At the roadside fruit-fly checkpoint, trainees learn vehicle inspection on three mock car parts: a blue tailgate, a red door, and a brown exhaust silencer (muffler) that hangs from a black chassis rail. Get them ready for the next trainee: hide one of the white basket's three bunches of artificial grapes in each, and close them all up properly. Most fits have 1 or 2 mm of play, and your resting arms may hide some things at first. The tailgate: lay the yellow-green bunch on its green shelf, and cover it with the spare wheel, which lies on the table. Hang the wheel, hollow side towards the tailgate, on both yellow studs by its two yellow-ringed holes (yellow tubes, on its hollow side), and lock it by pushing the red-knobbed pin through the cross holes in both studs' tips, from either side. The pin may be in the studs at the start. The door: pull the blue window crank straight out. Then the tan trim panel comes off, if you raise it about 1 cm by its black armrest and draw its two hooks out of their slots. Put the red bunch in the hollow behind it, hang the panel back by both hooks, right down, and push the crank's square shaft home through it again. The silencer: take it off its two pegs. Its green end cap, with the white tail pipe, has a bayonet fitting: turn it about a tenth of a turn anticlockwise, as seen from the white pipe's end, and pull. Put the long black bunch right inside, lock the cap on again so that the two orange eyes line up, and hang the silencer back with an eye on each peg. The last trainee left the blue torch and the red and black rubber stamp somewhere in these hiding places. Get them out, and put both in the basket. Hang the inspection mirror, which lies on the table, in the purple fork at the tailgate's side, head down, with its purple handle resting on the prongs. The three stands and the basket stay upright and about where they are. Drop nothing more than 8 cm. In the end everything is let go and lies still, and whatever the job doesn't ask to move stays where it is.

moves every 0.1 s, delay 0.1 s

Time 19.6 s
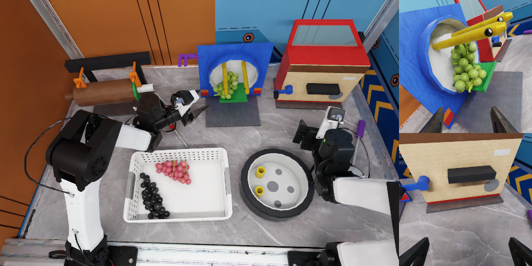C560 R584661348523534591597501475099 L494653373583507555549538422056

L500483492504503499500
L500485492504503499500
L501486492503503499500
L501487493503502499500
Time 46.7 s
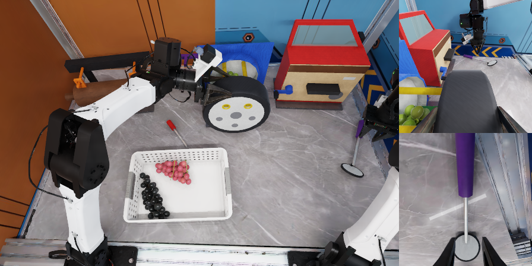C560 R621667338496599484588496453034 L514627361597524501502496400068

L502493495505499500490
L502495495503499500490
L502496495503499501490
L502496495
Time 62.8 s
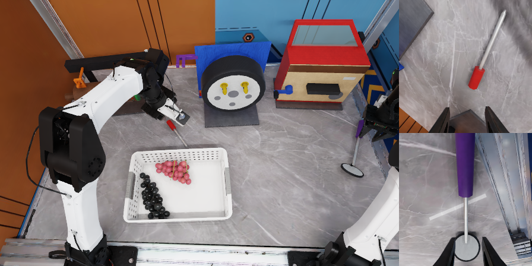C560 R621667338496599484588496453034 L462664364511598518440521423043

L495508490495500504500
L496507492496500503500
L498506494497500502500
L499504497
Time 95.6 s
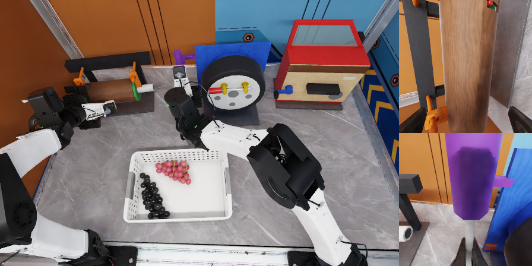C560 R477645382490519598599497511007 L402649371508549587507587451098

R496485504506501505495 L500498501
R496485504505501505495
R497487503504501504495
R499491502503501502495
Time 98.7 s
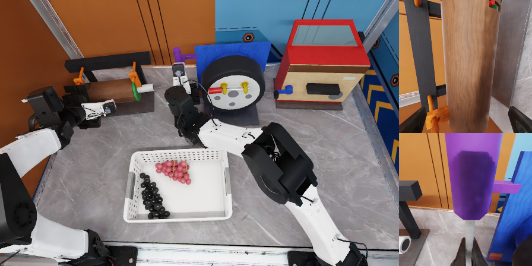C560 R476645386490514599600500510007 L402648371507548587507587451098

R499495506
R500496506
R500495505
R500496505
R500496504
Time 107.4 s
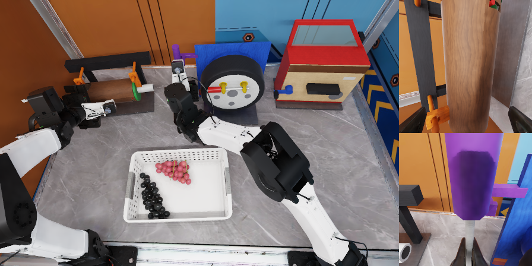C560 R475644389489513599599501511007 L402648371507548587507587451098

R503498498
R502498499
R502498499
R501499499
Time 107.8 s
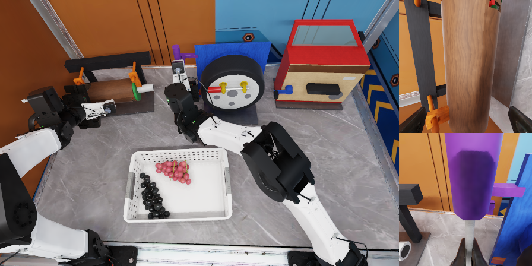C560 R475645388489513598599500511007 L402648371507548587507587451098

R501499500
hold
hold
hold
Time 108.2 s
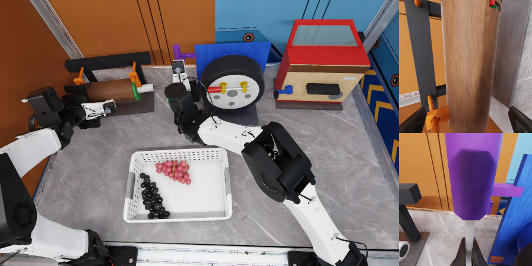C560 R476645388490514599599500510007 L402648371507548587507587451098

R502498503501501501495
R504498506501502500495
R503498506
R501498505
R501498505
R500498505
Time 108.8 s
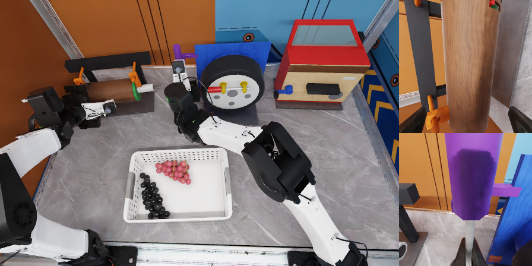C560 R476645388491514599600499509007 L402648371507548587507587451098

R500497505
R500498505
R500497505
R500498504
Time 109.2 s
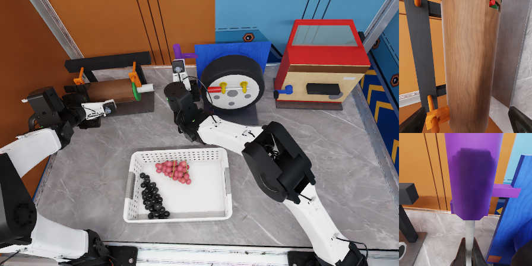C560 R476644389492514599600499509007 L402648371507548587507587451098

R499500503
R498502501
R498502501
R498502501
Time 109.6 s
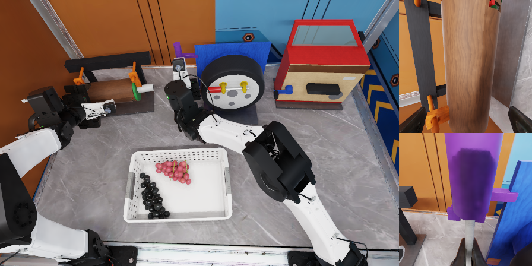C560 R477643389492514599600499508007 L402648371507548587507587451098

R498502501
R498502500
hold
hold
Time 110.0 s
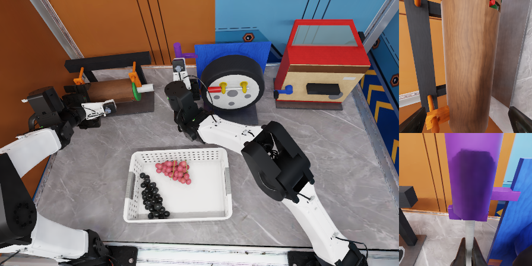C560 R476644389492513599600499508007 L402648371507548587507587451098

hold
R499499500
R500499500
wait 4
R500499501
R500498503
R500498503
R501500502
R501504501
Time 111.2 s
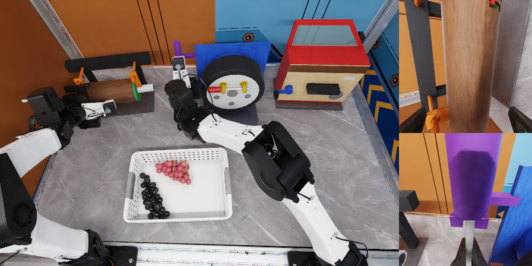C560 R476642390491512599600501509007 L402648371507548587507587451098

R501506500
R501506500
R501506500
R501506500
R501506500
R501505500
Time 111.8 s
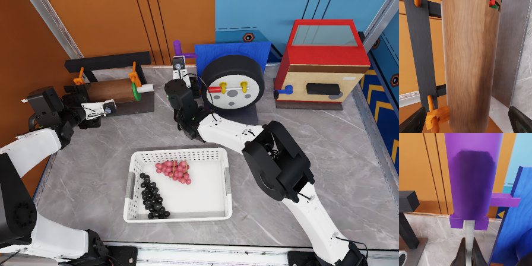C560 R476642390491512599600500509007 L402648371507548587507587451098

R501504500
R501502500
hold
hold
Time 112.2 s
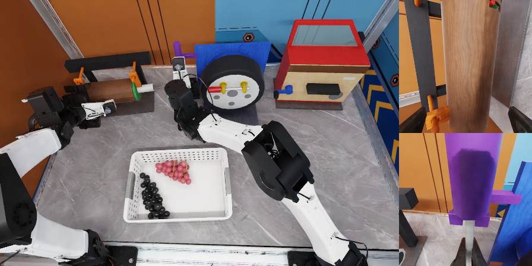C560 R476643390491513599600500509007 L402648371507548587507587451098

R500501502
R501501504
R501501504
R500499503
R500496502
R500496502
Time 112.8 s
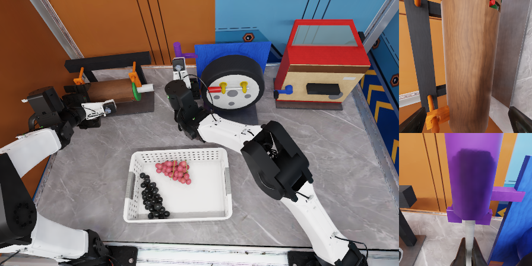C560 R476644391491514599600499509007 L402648371507548587507587451098

R500496502
R500496502
R500496501
R500497500
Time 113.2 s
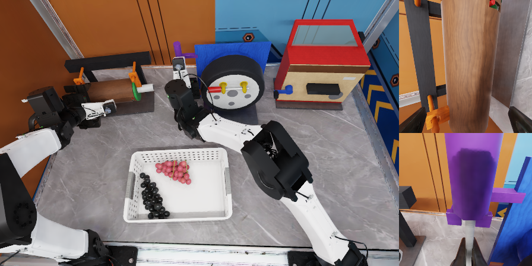C560 R476644391491514599600499509007 L402648371507548587507587451098

R500497500
R500497500
R500498500
R500498500
hold
R500498500
hold
R500498500
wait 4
R501500502
R501502505499500500495
R501504507
R501506509
R501511509
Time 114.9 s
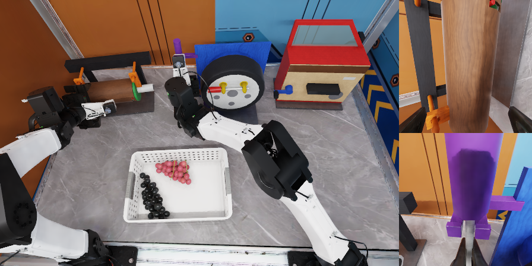C560 R476642392491512599600501509007 L402648371507548587507587451098

R501513507497500498495
R501511507498500498495
R501508506
R501508506
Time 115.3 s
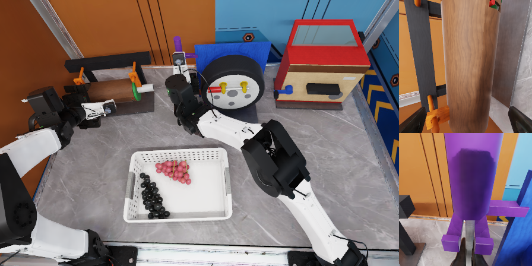C560 R476642395491512599600501509007 L402648371507548587507587451098

R501508504
R501509502
R501510501
R501510501
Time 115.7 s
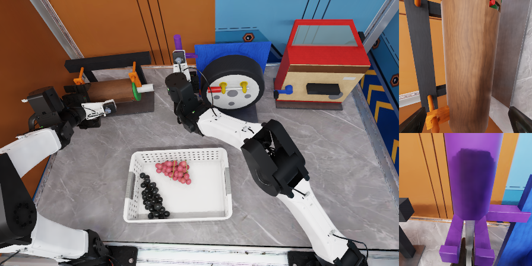C560 R476641395491512599600501509007 L402648371507548587507587451098

R501510501
R501510501
R501509501
R501506500
R500502500
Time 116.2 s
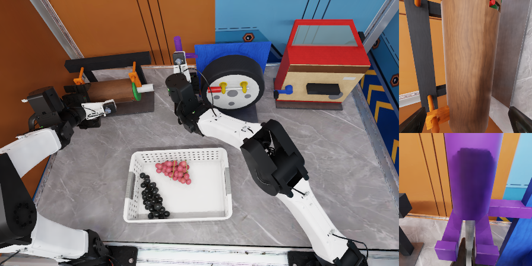C560 R476644396491514599600500509007 L402648371507548587507587451098

hold
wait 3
R498503499
R497508499
R497509499
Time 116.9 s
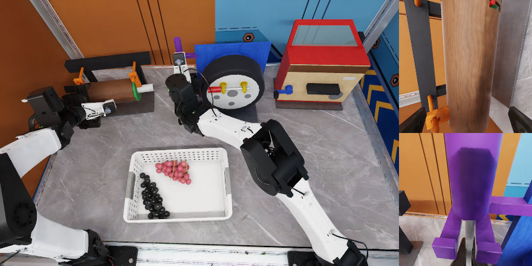C560 R476645396491514599600499509007 L402648371507548587507587451098

R497508499501500502495
R497504498
R497505498
R497505498
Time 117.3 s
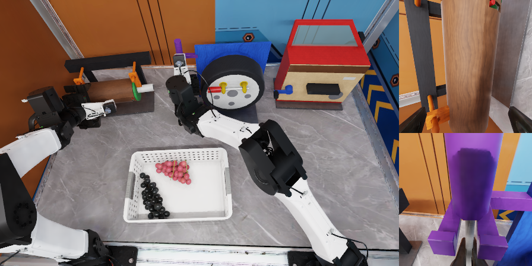C560 R476646396491513599600500509007 L402648371507548587507587451098

R498505498
R498505498
R498505498
R498504498500499500517
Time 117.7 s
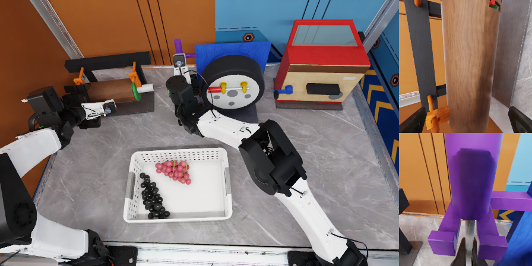C560 R476646396491513599600500509007 L402648371507548587507587451098

R498505497500499500517
R498505497499499500513
R498505497
R498503498
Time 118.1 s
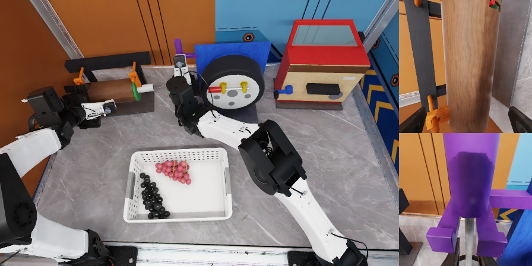C560 R476646396491513599600501509022 L402648371507548587507587451098

R499502499
R499502499
R499502499
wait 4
R500496491501500500500
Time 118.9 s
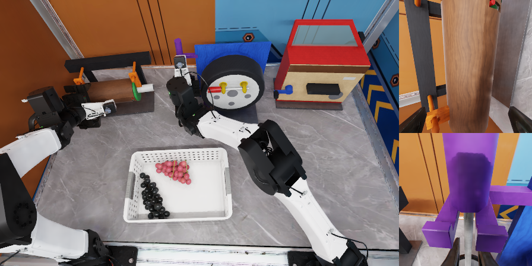C560 R476647396491513599600500509022 L402648371507548587507587451098

R501493483
R503488476
R502470473504500504500
R504453476507502507500
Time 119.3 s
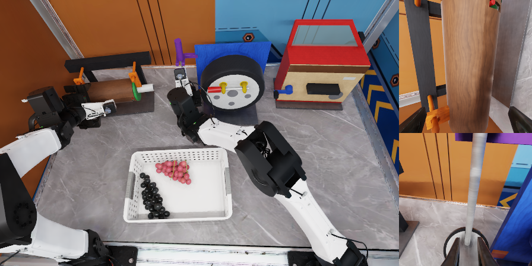C560 R477659389491522597599493511022 L402648371507548587507587451098

R504447478509502509500
R502451486509503508500
R501459492507502507500
R501465497506502506500
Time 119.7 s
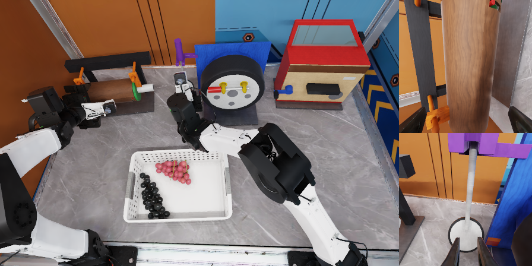C560 R477654384491519598599495511022 L402648371507548587507587451098

R502467499506502506500
R502466499506502506500
R502466499506502506500
R501468499505502505500
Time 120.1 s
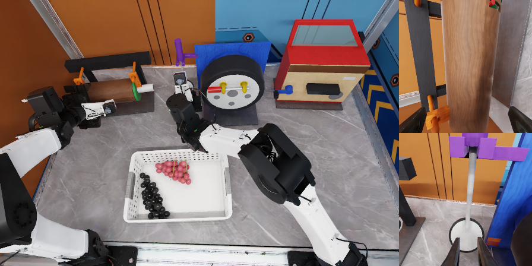C560 R477653384491518598599496510022 L402648371507548587507587451098

R500476499504501504500
R499489499
hold
R498506500
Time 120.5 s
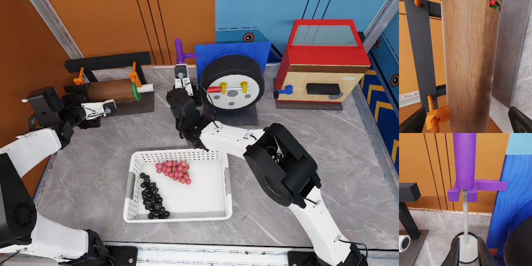C560 R478644384492512599600501508022 L402648371507548587507587451098

R499506500
R499506501
R499506501
R499506501
R499505501
R499505501
R499505500
R499505500
R499505501
R499504501
R499504501
R499504501
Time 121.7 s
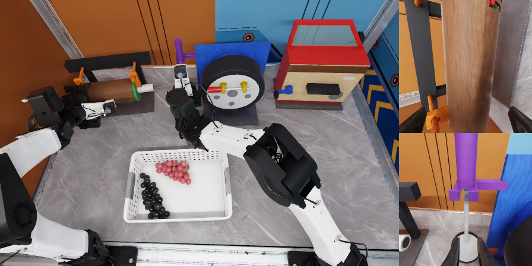C560 R478644384492513599600501508022 L402648371507548587507587451098

R500505500
R500504500
R500503500
R500502500
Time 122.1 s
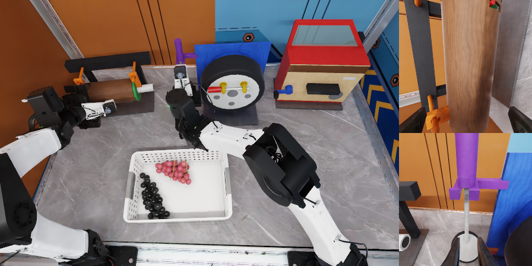C560 R477645384492513599600500508022 L402648371507548587507587451098

hold
hold
hold
hold
R504473493499501501522
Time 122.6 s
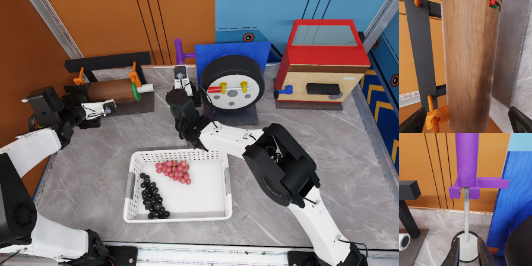C560 R477645384492513599600500508022 L402648371507548587507587451098

R508446486498502501522
R516422479498503502512
R524395474500505505500
R545394477500507506500
